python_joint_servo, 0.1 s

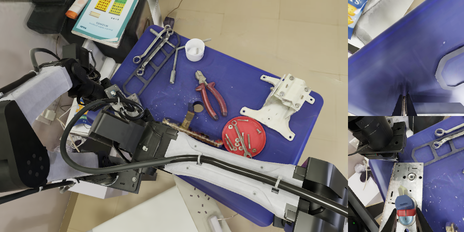R joints 80 127 110 -37 22 31, 157 239 128, 45 48 -75, 68 -73 -6, 23. L joints 19 84 43 -44 9 -19, 231 363 23, 13 -11 -99, 61 -78 17, 3. Camera 33 35 664, 27 16 -95, 20 -97 -10
right.servo_j([1.397, 2.218, 1.919, -0.647, 0.378, 0.547])
right.gripper.move(0.023)
left.servo_j([0.331, 1.467, 0.747, -0.774, 0.155, -0.339])
left.gripper.move(0.003)

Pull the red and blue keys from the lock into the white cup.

right.servo_j([1.395, 2.203, 1.945, -0.682, 0.376, 0.545])
right.gripper.move(0.013)
left.gripper.move(0.000)
